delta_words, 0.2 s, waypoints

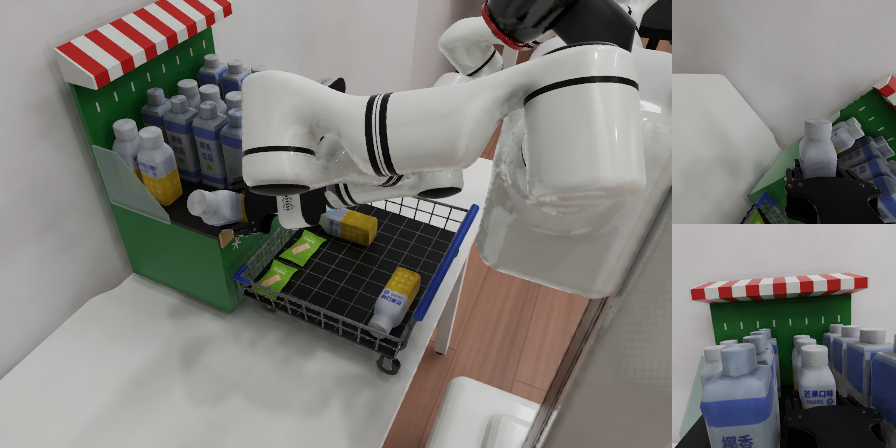R -171 528 872, -88 18 43, 44 0 90, 46. L -154 509 622, -83 47 31, -8 -64 77, 46. Camera 783, 0 65 76, 100 0 0

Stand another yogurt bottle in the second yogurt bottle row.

R right 0 tipaway 0 close 44 L left 5 up 15 away 20 tipnear 11 cw 8 tipleft 12 close 45
